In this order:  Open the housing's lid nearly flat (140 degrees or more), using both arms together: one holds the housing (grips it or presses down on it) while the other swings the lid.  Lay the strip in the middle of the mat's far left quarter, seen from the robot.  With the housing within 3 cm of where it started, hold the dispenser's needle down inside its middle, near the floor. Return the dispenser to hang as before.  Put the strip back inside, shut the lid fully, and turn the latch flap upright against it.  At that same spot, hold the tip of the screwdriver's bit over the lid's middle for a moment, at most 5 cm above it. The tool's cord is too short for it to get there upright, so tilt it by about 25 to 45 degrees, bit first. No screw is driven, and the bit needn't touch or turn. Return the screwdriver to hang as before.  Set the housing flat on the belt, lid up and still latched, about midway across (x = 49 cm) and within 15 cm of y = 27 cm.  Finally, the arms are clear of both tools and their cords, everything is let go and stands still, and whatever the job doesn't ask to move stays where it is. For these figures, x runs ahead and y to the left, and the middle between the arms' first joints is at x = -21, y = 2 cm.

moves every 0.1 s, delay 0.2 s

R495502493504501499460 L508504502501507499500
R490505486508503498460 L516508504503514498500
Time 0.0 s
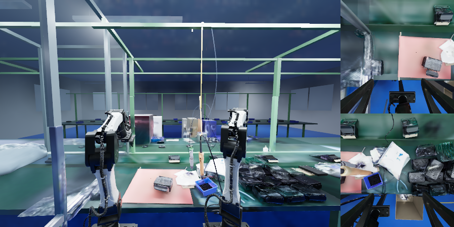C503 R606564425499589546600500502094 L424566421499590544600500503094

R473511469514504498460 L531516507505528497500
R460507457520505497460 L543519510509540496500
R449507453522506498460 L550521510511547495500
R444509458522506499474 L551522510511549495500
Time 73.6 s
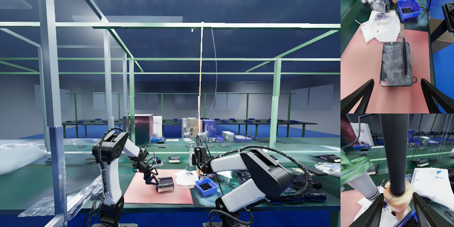C503 R554594437518526595598500481057 L480622418571570511516499401094

R500501499499500500460
R501501499500500500460
R501501499500500500461
R501501499500500500467
R500501499500500500467
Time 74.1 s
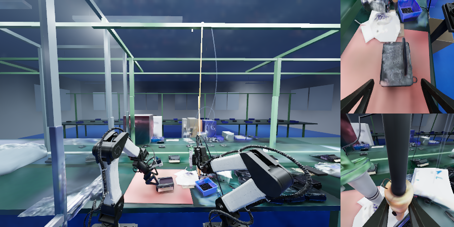C503 R554593437518526595598500482034 L480622418571570511516499401094

R500501499500500500467
R500496496498500499490
R499490493497501498490
R499479487496502497490
R499469482496503497490
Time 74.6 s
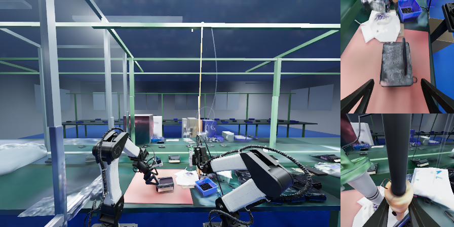C503 R554593437518527595598499482034 L480622418571570511516499401094

R493463470496501499490
R488463460495499501490
R474464460497495507490
R466465466499493512490
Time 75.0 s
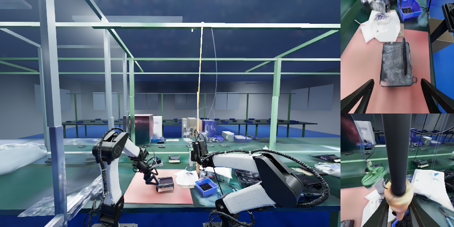C503 R548582430512530595599500488034 L480622418571570511516499401094

R453469481500490522490
R442471493501487531490
R438469509505477540490
R432466519510465548490
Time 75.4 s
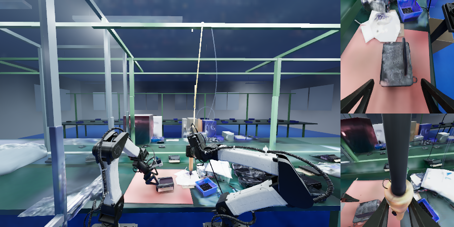C503 R533572421492532594599516503034 L480622418571570511516499401094

R444473525513463548490
R457481525516465544490
R470501515511479528490
R481515505505493515490
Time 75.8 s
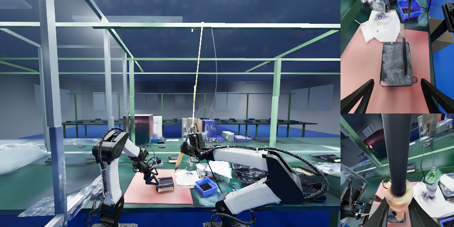C503 R521572430462521590584549524034 L480622418571570511516499401094

R485513495504498509490
R487511494503499508490
R493509497502500506490
R497508499501501505490
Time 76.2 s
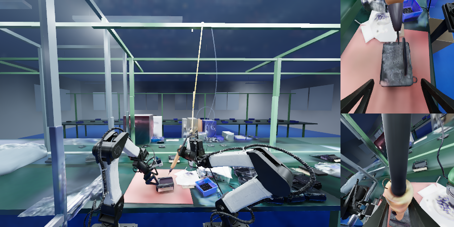C503 R516579431453517587578555531034 L480622418571570511516499401094

R499503499501501505490
R499501499501501505490
R499500499501501505490
R499500499501501505490
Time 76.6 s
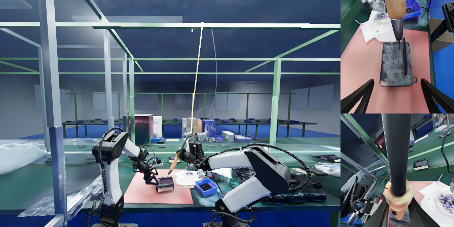C503 R516581431453517587577555531034 L480622418571570511516499401094

R499500500501501505490
R499500500501502505490
R500499500501502504490
R500498500501502504490
R502497501501501503490
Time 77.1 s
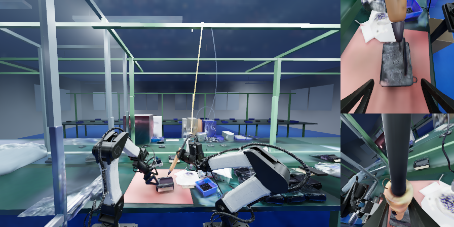C503 R515582430453516587576556531034 L480622418571570511516499401094

R502497501
R501498501
R501498501
R501498501
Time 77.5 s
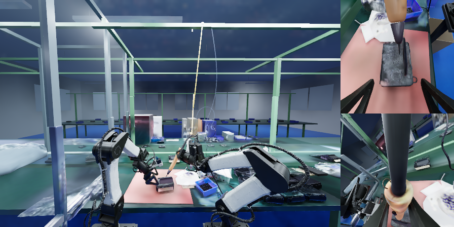C503 R515582430453514587575558531034 L480622418571570511516499401094

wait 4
R503494501
R505488503499500499490
R508478503499499498490
R508468501498497498490
R523468485496510482490
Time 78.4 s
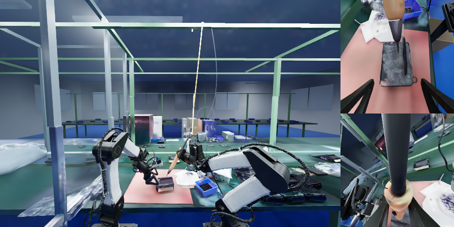C503 R517581432455515588576558528034 L480622418571570511516499401094

R537475470493524466490
R545483463494529458490
R554490467496530455490
R568504485498528457490
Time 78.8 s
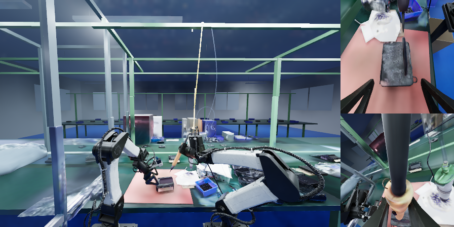C503 R520570425468523592586548518034 L480622418571570511516499401094

R574509496501524461490
R568513511503519469490
R559520522504515476490
R547528530503511481490 L500503500
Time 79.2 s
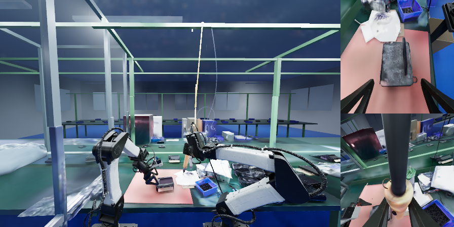C503 R538571424499528596598520495034 L480622418571570511516499401094

R535530534503507485490 L500507501
R520527526501501489490 L500511501
R511526517499497491490 L500514502
R506524509498494493490 L500515503
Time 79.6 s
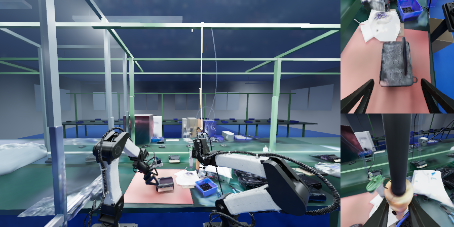C503 R555582434521524595597507476034 L480624418570570510516498401094

R506522506498494495490 L500516502
R507522506498495495490 L499517500
R505523505497495495490 L499517499
R503520503496495496490 L499514498
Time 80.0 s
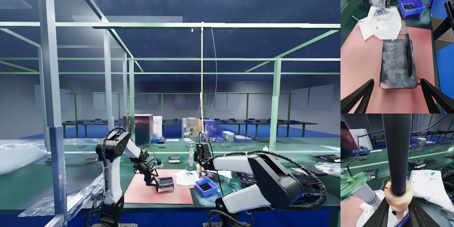C503 R559588436521523595597505477034 L480627419570570510516498401094

R501517501496496496490 L499510497
R498513500496496496490 L499507497
R497512499495496496490 L499507496
R498511499495497496490 L499506496
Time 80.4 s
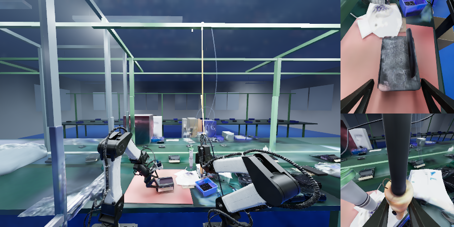C503 R560591437520523595597504478034 L480629420570570510516498401094

R498511499495497496490 L499506496
R499511499495497496490 L499505497
R499511499495497496490 L499502499
R499511499495497496490
